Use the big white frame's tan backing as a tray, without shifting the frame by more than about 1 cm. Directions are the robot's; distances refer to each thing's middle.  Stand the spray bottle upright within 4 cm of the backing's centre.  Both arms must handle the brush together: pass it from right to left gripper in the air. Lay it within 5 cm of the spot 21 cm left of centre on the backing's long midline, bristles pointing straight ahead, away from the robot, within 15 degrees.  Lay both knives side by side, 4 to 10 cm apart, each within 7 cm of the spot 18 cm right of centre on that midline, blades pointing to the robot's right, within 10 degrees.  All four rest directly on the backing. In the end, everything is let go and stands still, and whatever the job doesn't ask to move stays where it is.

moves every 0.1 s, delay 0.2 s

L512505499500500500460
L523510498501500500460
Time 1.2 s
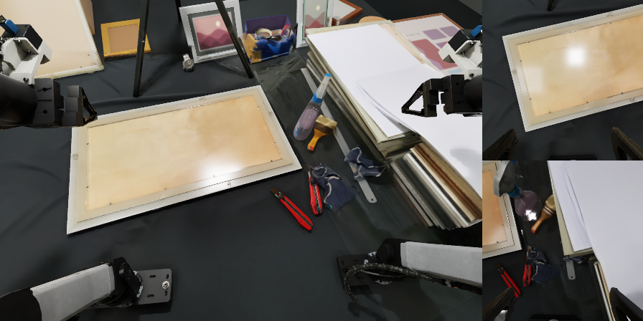C561 R599584328494591541600503508093 L423584317496589545600501508093

L534515497501500499470
L537513495503498499491
L535511496504496500500
L534512498504494500500
L533513499504493500500
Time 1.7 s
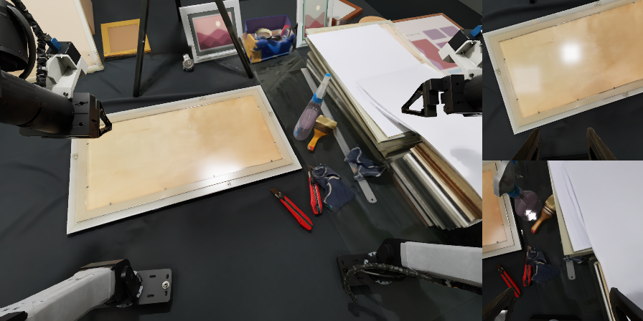C561 R599584328494591541600503508093 L435590315499590544600500502046

L532513499504493499500
L531513499504492499500
L531512499505492499500
L531512500505492499500
L531512500505492499500
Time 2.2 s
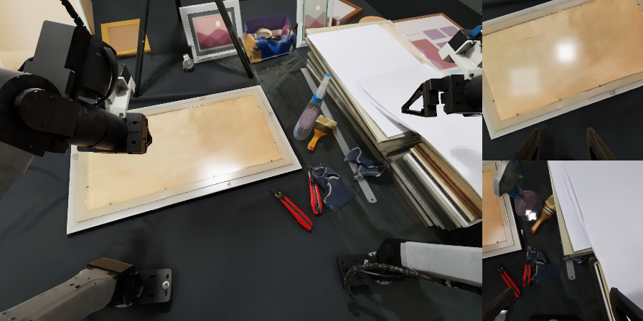C561 R599584328494591541600503508093 L452598313500589545600501500046

L531512501505492499500
L532514501504492499500
L532517502503492499500
L532518502503492500500
L532518502503493500500
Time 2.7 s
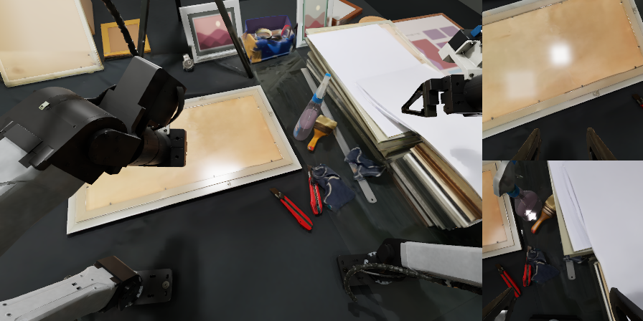C561 R599584328494591541600503508093 L468604311501588548600499500046

L533517502504493500500
L533517502504493500500
L533517502503493500500
L532517502503494500500
L533517502503494499500
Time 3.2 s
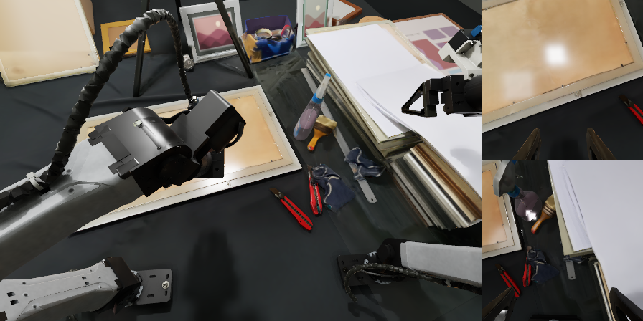C561 R599584328494591541600503508093 L486612310500587549600499500046

L534514502504495499500
L536513502505495499500
L537511503505495499500
L538509504505495498500
L538509504505495498500
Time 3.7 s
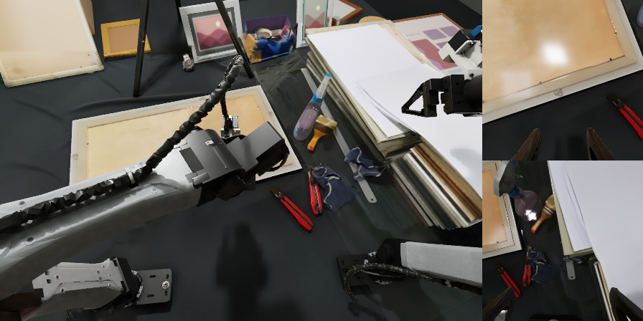C561 R599584328494591541600503508093 L501622307499587549600501501046

L537510504505495498500
L537511503505496499500
L537512503504496499500
L538511503504496499500
L537512502504496499500
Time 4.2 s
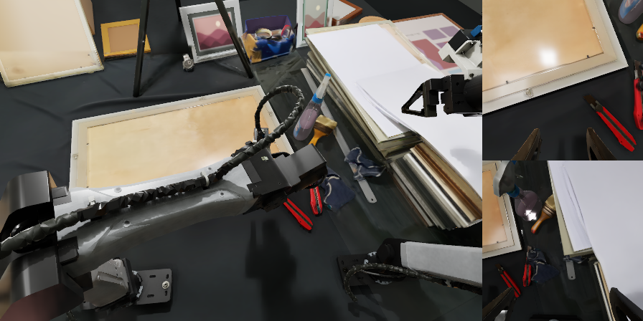C561 R599584328494591541600503508093 L517628306500586551600499501046

L537513501504497500500
L536514501504497500500
L536514501504497501500
L535515501504497501500
L535515501504497501500
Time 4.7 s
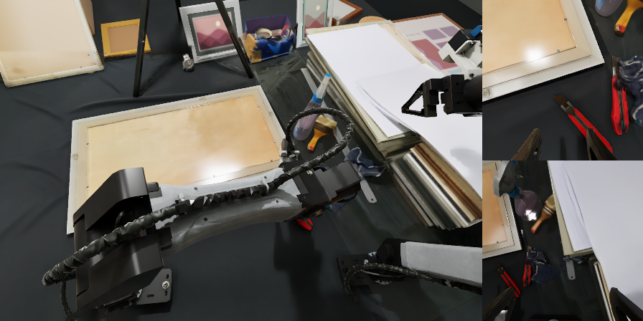C561 R599584328494591541600503508093 L532635305502585552600497501046

L533516500504497502500
L530515500503497502500
L524514500503497503500
L517512500503497504500
L506508501503497505500
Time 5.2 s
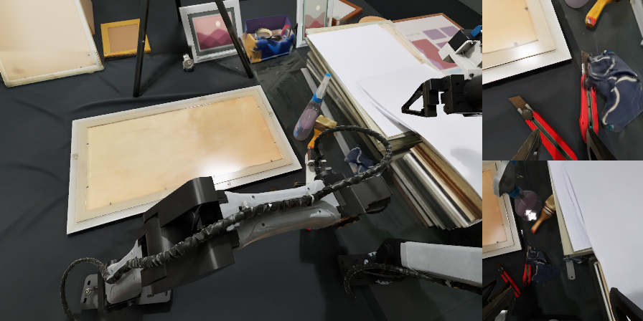C561 R599584328494591541600503508093 L551642304505584554600493501046

L503507501502497505500
L502507501502498505500
L504507501502498504500
L503509500502498505500
L502508500502498505500
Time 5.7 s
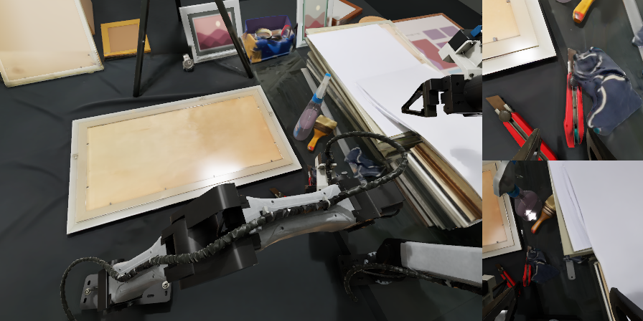C561 R599584328494591541600503508093 L557644304505583555600493502046

L501508500502498505500
L500508500502498505500
L500507500502498505500
L498506501502498505500
L495506501502498505500
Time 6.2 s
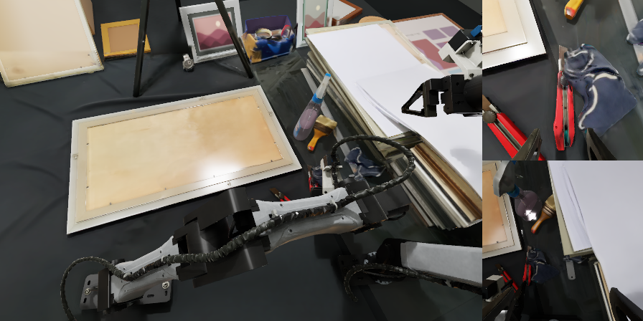C561 R599584328494591541600503508093 L560645304505583555600493502046

L492505501502498505500
L492504501502498505500
L492504501502498505500
L492504501502498505500
L494504501502499504500
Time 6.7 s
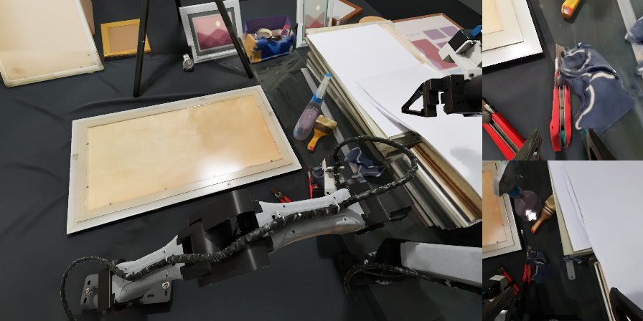C561 R599584328494591541600503508093 L561646304505583555600493502046

L496503500
L498501500
hold
hold
hold
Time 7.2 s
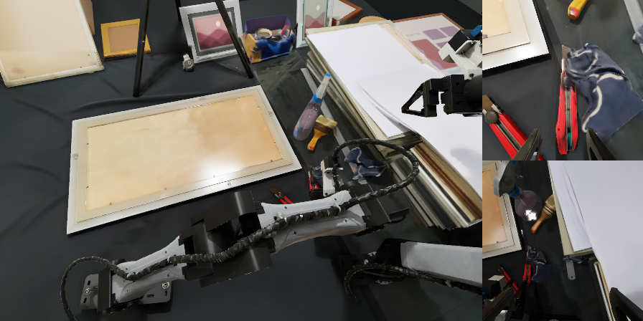C561 R599584328494591541600503508093 L559646304501582557600497503046

hold
L501508508
L502514516
L504521521
L504522523
L505515522
L506510515
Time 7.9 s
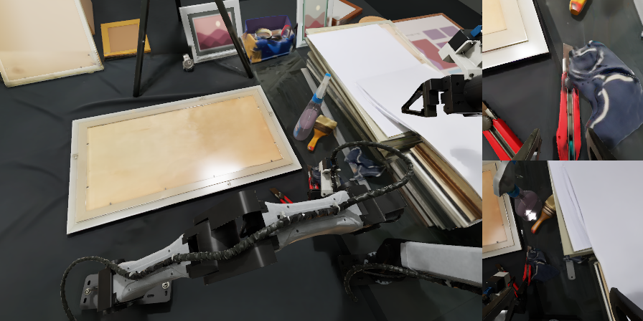C561 R599584328494591541600503508093 L559651306499582557600499503046

L508507509499502497500
L508507505499502497500
L505510503
L504511503
L502512503
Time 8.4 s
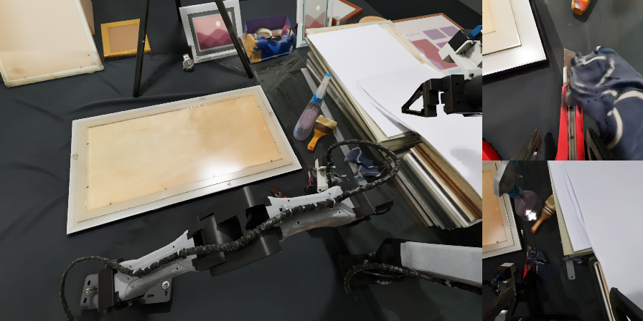C561 R599584328494591541600503508093 L560656310499582557600498504046

L501514502
L499516501
L499513501
L499510501
L500507502
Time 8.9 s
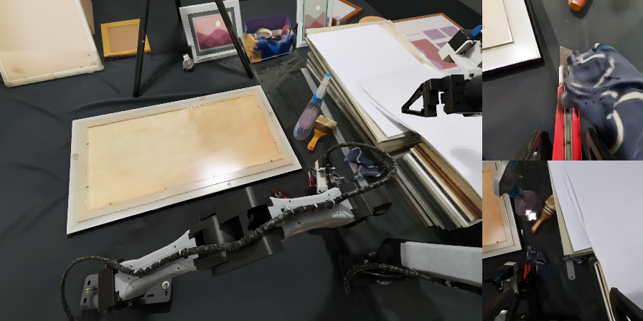C561 R599584328494591541600503508093 L561658310500582558600497504046

L500506502
L499507501
L499506501
L499506501
L499504501
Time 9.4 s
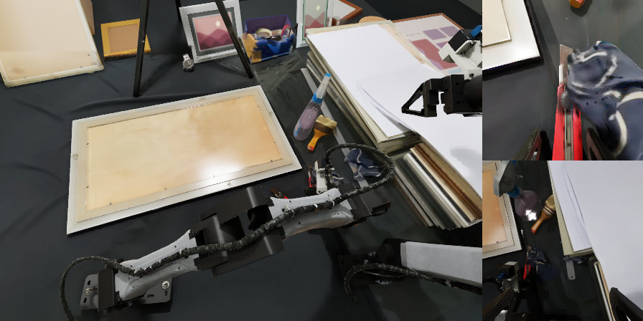C561 R599584328494591541600503508093 L561659310501582558600497503046

L500503501
L499503500
L499503499
L499503499
L499503499
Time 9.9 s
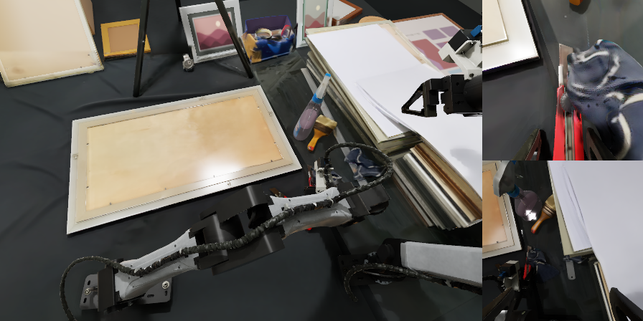C561 R599584328494591541600503508093 L561660311501582557600497502046

L499502499
L499502499
L499502499
L499502499
L499502499
L499502499499500500460
L499502499499500500460
L500501499499500500473
L500501499499500500472
L500501499499500500472
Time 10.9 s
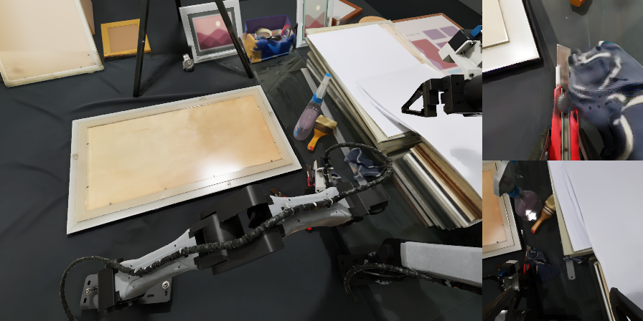C561 R599584328494591541600503508093 L560660311501582557600497502029

L494498499
L487495498
L486485499
L487474500
L490463501
L491452501
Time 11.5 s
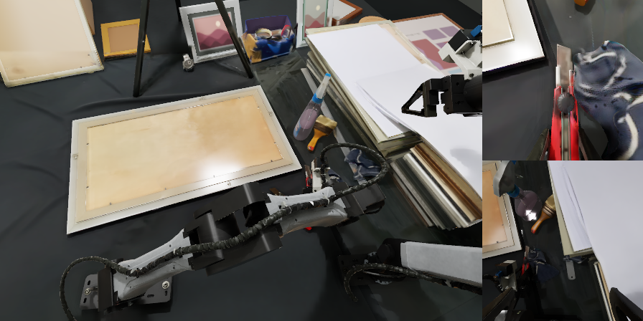C561 R599584328494591541600503508093 L559660311503583556600495503029

L495452502
L500453503504500498490
L501455504505500497490
L501456505506499497490
L501456505506499497490
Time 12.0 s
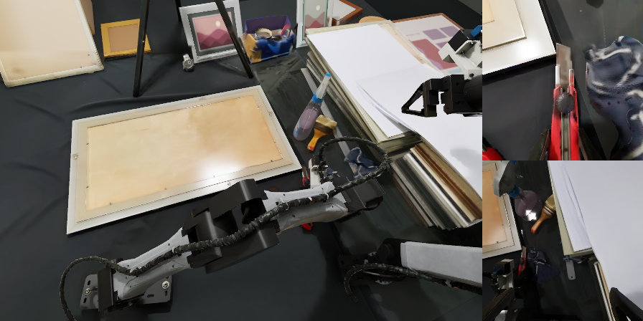C561 R599584328494591541600503508093 L556659310499586552600500502029

L501456506507499497490
L501459506507499497490
L502467506507499497490
L505481505505499496490
L505495503503500497490
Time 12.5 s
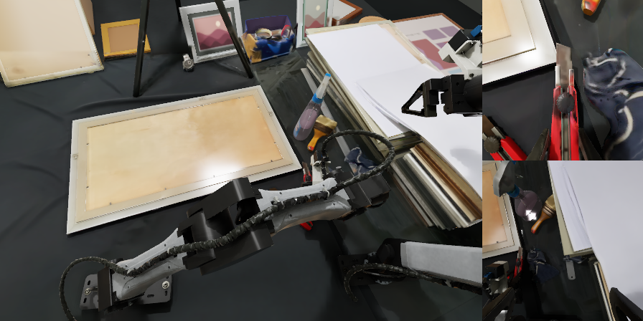C561 R599584328494591541600503508093 L555651310499585553600500502029

L504505500
L503507499
L502507498
L501507499
L500506499
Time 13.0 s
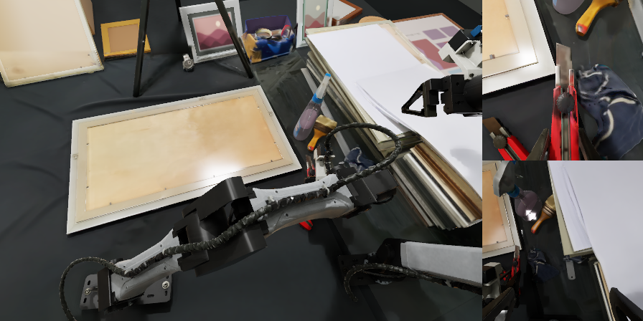C561 R599584328494591541600503508093 L556646312501582557600497503029

L500504499
L500504499
L500503499
L500502499
L500502499
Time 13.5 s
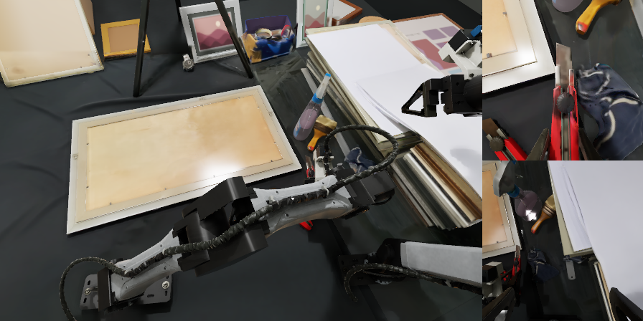C561 R599584328494591541600503508093 L556647312501582557600497503029

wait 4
L491501506499507501490
L482501512499514501490
L474498517499521500490
L477485526501524496490
L486476531502527491490
L491476529503530490490
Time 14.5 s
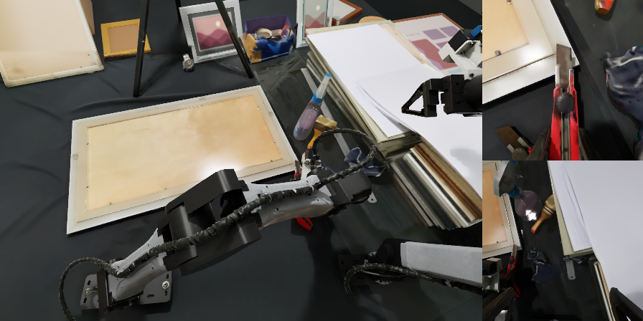C561 R599584328494591541600503508093 L546653313501585553600505491029

R492509496498497499464 L491481526503532492490
R484517492496495498464 L490485524502532493490
R476525488494493497480 L489486523502533493490
R474524485495492496500 L489484523503533493490
R475522485496493496500 L488483522503534493490
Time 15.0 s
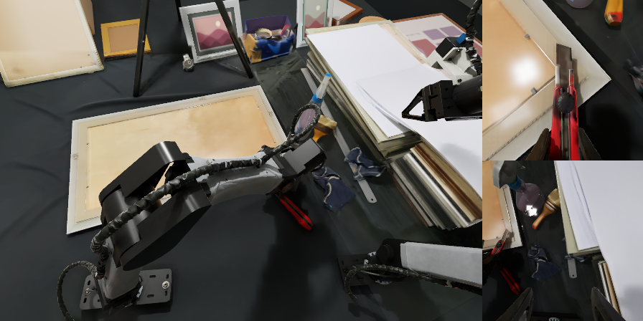C561 R596589327493593536599503512058 L534651325518586548593501463029

R476522486497494496500 L488482521503534493490
R477523487496494496500 L487482520503534493490
R477524487496494496500 L485484518503535493490
R476524487496494496500 L484485517503535493490
R476524487496494496500 L483485515503535493490
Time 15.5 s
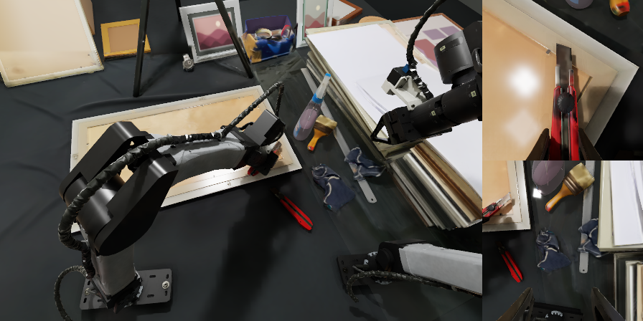C561 R583601320493597525596500528058 L521651337535586536574498433029

R476524487496495496500 L483485515502535494490
R477524488496495496500 L485484516502535494490
R477525488495495496500 L485488517502536494490
R476527488495495496500 L481498513499536495490
R476529488494494496500 L478504508497535496490
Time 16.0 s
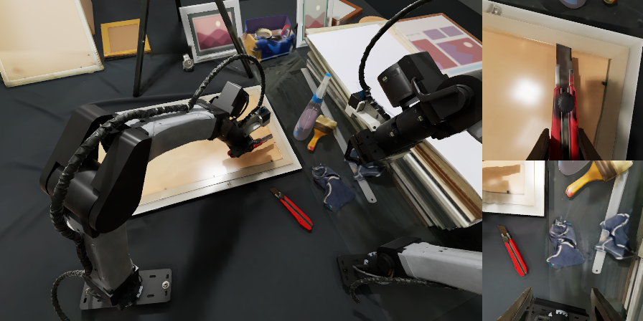C561 R572611315495598517592498539058 L511646346547585525550498414029

R475530488493494495500 L477504507496535496490
R475529488493494495500 L481506503497532495490
R475529488494494495500 L485509500497528495490
R476530487494494496500 L493518492496521495490
R476530487494494496500 L501525489495514494490
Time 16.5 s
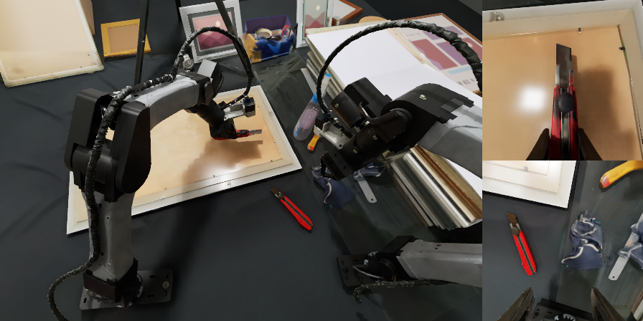C561 R560624309498600507586498551058 L500647357551585507515499401029

R476529487493494496500 L506525489495509494490
R475530486493494495500 L507523492496505494490
R475530485492494495500 L507517493496503494490
R475530484492493496500 L507512494497502494490
R475530483492493496500 L507507496497502493490
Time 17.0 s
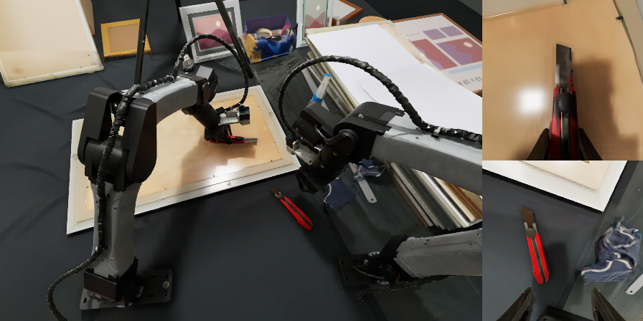C561 R550634306503600500580498560058 L498654355551586500505497400029

R474529483492493496500 L507505495497502493490
R482520487494496498500 L507504495497502494540
R490509493496499499500 L507505495496502494540
R495499498 L505505495496502495540
R498497499 L503505496497501496509
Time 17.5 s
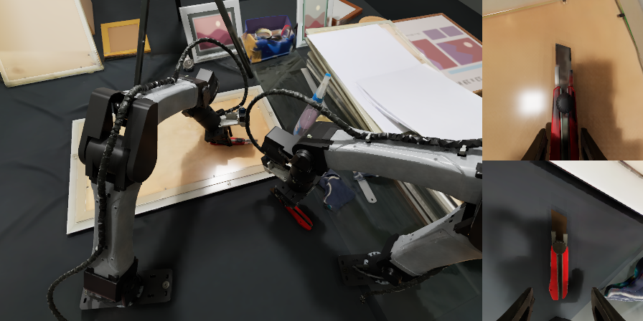C561 R542646300509599492573499568058 L499655355553585500504497400050

R499497498 L501503498
R499497498 L500503499
R499497498 L499503499
R501498498 L498503498
R502499497 L495498498
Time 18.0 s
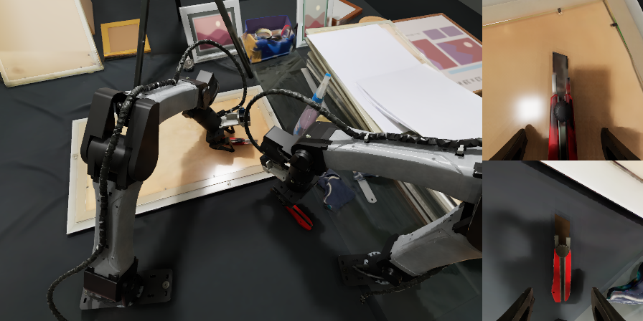C561 R540645301507599492574500567058 L501656355557582498503496400074

R503501497 L491494498
R502501498 L486486497
L483480497
L484477497
L485473498
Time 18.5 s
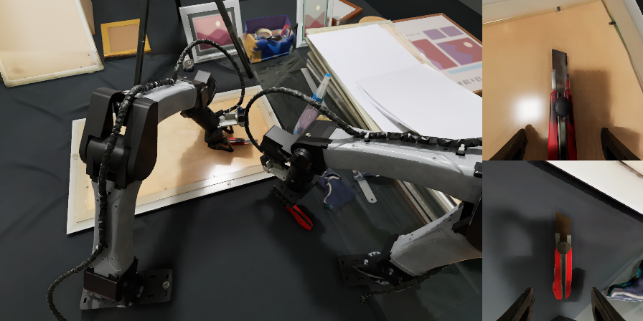C561 R541645300508599491574500567058 L499655354558581497502494400074

L487470499501500503500
L488468500502500503500
L490467503504500502500
L492467504506500502500
L492466505507500501500
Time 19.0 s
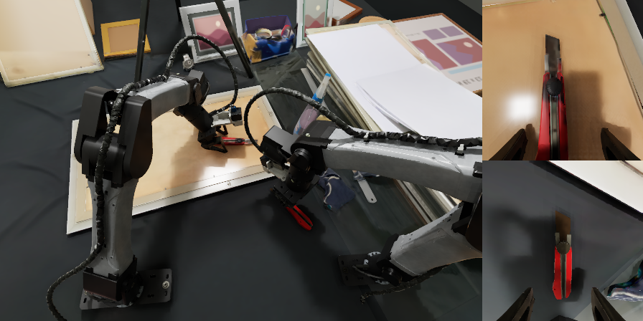C561 R541645300508599491574500567058 L495654352557582492503489401074

L493463506508500501500
L493463507508500501500
L495466507508500501500
L496470507507500501500
L498471507507500501500
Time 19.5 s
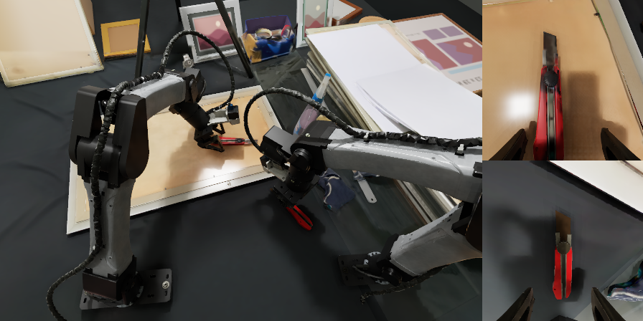C561 R541645300508599491574500567058 L492652352557582492503488401074

L498471508507500501500
L498472508508500501500
L498473508508500501500
L498476506507500501500
L499483505505500501500
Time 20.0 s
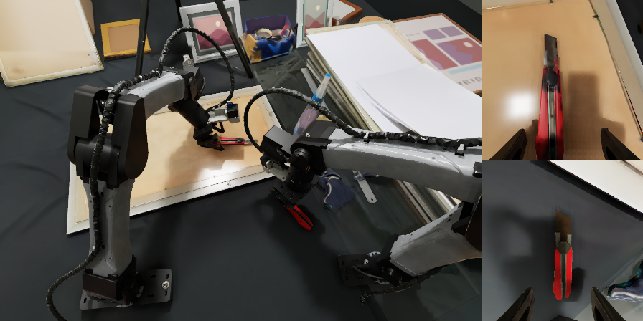C561 R541645300508599491574500567058 L492649352556582493503490401074

L499493503
L499502500
L499505498
L500505499
L500504499
